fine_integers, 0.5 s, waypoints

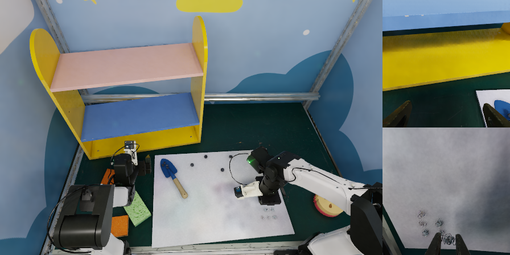R 195 -190 62, -3 -2 -100, 100 1 -3, 16. L 388 295 68, 89 -4 -46, -3 -100 3, 92. Camera -123 97 875, 64 -3 -77, -3 -100 2
19492,-18988,6241,-22048,-22234,586,1648,38754,29512,6768,26504,-180,16165,9220

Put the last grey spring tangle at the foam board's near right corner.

17398,-19517,3438,-21628,-22731,178,1212,38762,29506,6788,26497,-185,16171,9220
